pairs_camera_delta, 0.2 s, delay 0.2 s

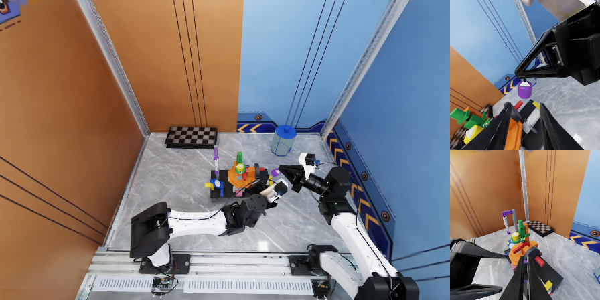R 222 72 721, -83 -40 38, 55 -58 60, 5. L 177 122 723, 56 -57 60, 71 71 2, 44. Camera 897, -1 -64 -77

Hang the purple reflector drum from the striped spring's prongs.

R: grip=-5 | L: position x=+12 y=-13 z=+13 rotation rx=+0.4 ry=-0.4 rz=+0.2 grip=+12
